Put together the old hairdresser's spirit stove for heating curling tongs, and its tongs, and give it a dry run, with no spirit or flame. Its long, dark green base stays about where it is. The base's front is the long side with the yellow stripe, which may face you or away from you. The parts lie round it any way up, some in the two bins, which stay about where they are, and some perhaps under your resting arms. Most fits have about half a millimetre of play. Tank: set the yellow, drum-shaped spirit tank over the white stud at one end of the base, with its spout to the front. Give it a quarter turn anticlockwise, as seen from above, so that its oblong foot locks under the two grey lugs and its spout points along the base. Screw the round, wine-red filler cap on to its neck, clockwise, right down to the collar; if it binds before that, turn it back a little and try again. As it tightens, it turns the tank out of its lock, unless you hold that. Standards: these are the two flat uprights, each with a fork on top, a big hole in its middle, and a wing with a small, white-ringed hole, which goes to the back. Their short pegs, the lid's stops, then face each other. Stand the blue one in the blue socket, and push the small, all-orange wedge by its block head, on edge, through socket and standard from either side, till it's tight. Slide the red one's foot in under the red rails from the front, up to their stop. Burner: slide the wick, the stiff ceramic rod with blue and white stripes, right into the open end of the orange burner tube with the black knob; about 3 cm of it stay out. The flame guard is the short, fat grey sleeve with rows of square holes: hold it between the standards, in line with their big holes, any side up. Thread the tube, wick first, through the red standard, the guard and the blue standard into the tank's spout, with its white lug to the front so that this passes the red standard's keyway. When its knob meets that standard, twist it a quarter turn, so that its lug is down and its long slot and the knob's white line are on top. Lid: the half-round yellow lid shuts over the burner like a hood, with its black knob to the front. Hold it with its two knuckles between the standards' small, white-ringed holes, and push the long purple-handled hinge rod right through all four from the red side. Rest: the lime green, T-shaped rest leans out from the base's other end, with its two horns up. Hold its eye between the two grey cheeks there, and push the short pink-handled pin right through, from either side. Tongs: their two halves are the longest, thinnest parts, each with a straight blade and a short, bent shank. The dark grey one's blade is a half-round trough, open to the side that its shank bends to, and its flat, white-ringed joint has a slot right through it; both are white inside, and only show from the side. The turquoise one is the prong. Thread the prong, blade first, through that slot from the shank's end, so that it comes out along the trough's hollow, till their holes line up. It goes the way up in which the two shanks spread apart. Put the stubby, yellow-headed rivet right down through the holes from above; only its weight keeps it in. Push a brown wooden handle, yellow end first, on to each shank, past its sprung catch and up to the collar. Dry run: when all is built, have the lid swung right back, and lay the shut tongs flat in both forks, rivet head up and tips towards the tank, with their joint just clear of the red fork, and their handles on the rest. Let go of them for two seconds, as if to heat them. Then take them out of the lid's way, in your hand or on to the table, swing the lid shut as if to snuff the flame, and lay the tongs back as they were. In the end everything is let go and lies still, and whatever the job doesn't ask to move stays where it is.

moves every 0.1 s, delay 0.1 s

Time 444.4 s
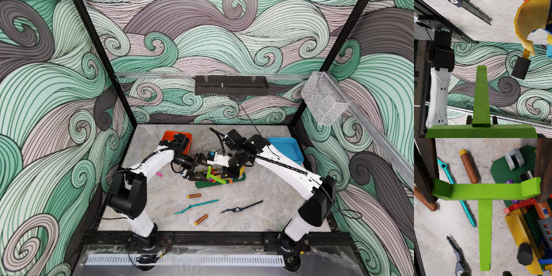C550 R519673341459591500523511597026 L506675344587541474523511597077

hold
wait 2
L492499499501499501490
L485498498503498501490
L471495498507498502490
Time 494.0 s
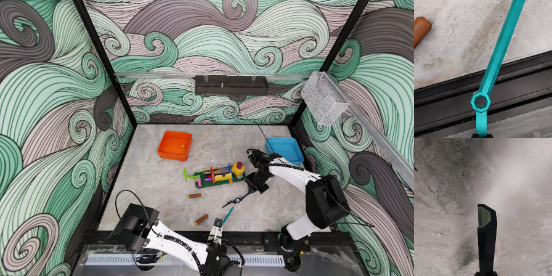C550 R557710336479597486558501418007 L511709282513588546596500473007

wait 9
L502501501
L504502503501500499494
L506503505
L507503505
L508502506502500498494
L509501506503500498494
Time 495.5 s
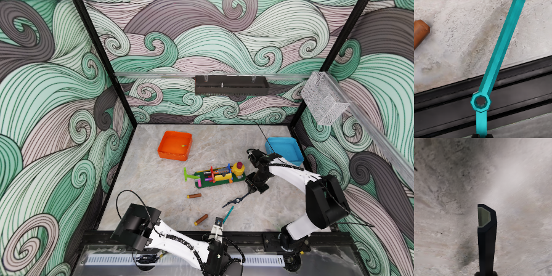C550 R557710336479597486558501418007 L512710283513588546596500474007

L507500505503500498494
L506499504502501498494
L505498503
L504498502
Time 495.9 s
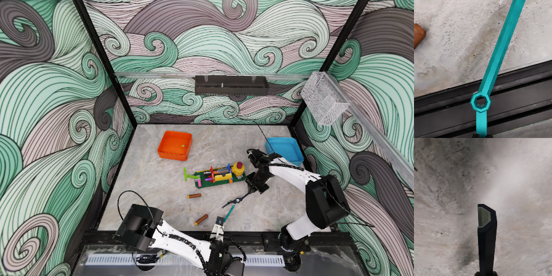C550 R557710336479597486558501418007 L513711284513587547597500474007

L503497502
L503497502
L502498501
L502498501
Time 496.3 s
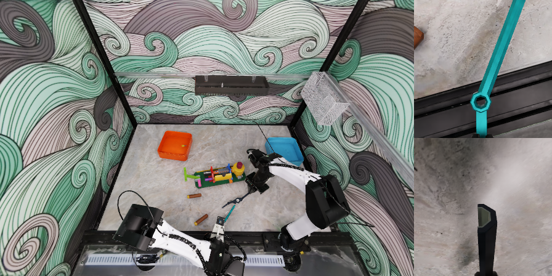C550 R557710336479597486558501418007 L513710284513587548596500473007

hold
hold
hold
hold
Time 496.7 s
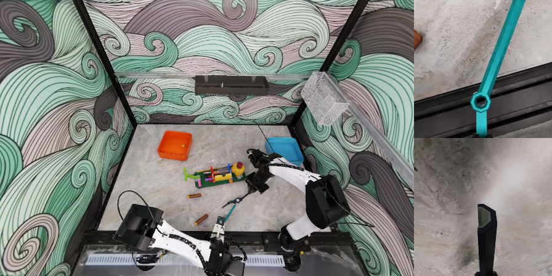C550 R557710336479597486558501418007 L514710285514586548596499473007

L499501497499500500494
L498502495497500501494
L499502496497500501494
L500502497497500501494
L501502498496500501494
L502502500496499501494
L503502501496499501494
L505502501496500500494
L506502501496500501494
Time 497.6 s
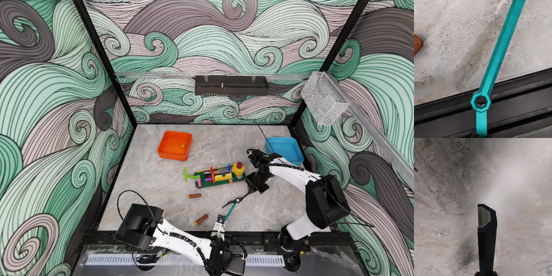C550 R558710336479597486558501418007 L514710286514587548597499474007

L506503502496501501494
L505503501496500501494
L504504501497501501494
L505504500497501501494
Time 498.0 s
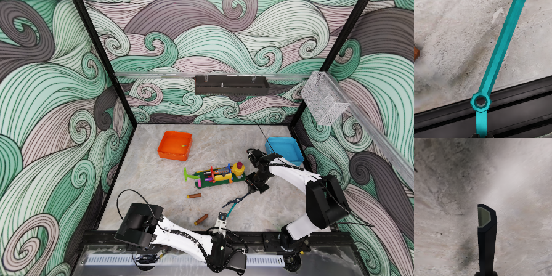C550 R558710336479597486558500418007 L516709288514587548597499474007

L506504500497501501494
L506504501497500501494
L507505502497500501494
L507505501497500501494
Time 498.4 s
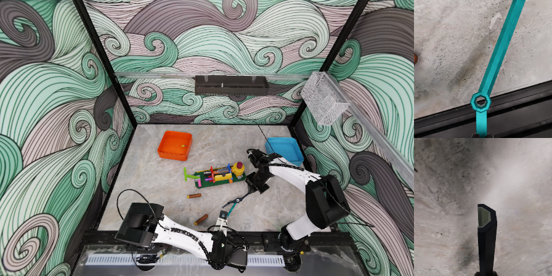C550 R558710336479597486558500418007 L517709290514587548597499474007

L507505502497501501494
L507505502497501501494
L506505501497501501494
L506505501497501501494
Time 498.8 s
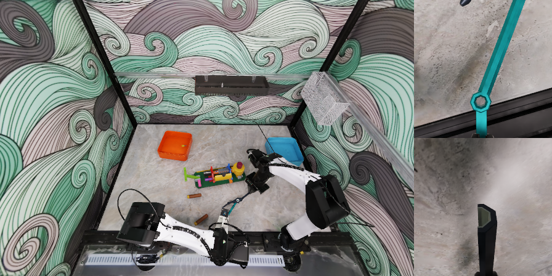C550 R558710336479597486558500418007 L518709292514587548597499474007

L506505500497501501494
L506503501498500500494
L505502502500500500494
L504502501
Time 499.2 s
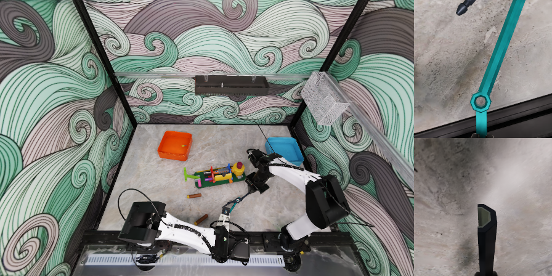C550 R558710336479597486558500418007 L519709293514587548596499474007

L504502500
L504502500
L504502500
L504502500
L503502500
L503502500
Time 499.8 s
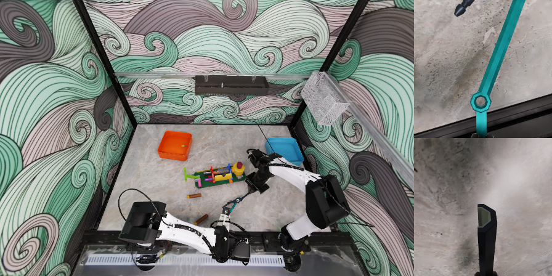C550 R558710336479597486558500418007 L520709293514587548596499473007

L501502500
hold
hold
hold
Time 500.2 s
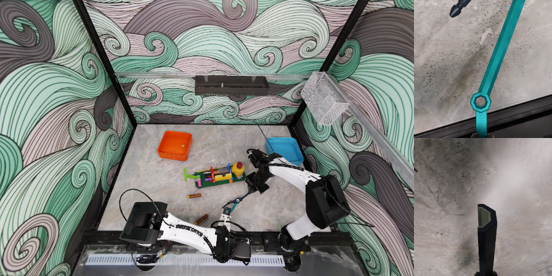C550 R558710336479597486558500418007 L520709293514587548596499473007

hold
hold
R500500500499500500509
hold
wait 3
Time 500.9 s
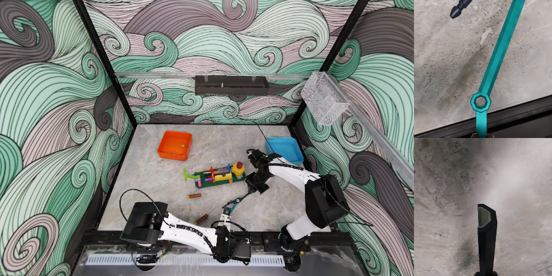C550 R558710336479597485558500418007 L520710293514587548596499474007

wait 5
L499501498499500500509
L499502497498500501500
L501502499
L502502502
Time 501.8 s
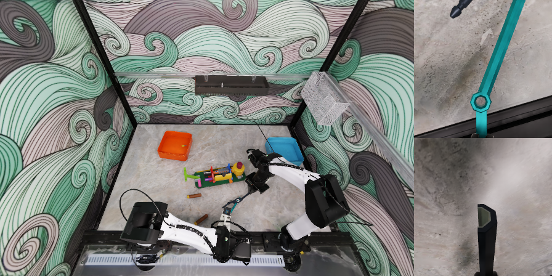C550 R558710336479597485557499418007 L520710294514586548596499474007

L503502502
L505502503
L506502504
L507501504
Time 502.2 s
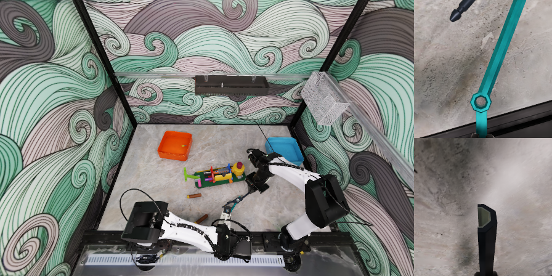C550 R558710337479597485557500418007 L521710295513587548597499474007

L507501504
L508501504
L508501503
L509501504
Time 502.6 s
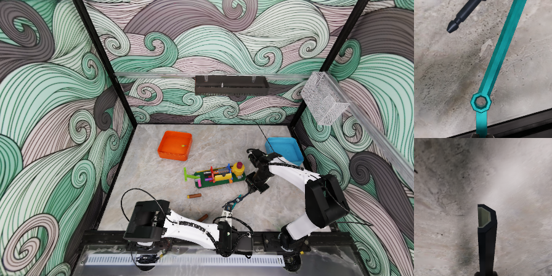C550 R558710337479597485557500418007 L522710297513587548597500474007

L509500504
L509500504498501498500
L509500504
L510500505
